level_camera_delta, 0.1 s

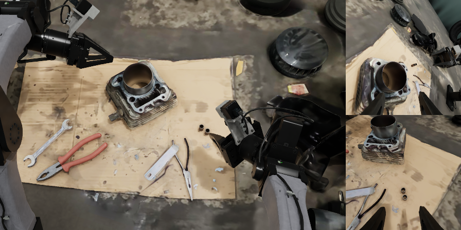R 116 751 295, -52 58 63, 77 1 63, 49. L -162 682 462, 90 44 1, 32 -65 -69, 49. Camera 868, 0 91 41, 100 0 0

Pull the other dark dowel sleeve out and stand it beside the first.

done
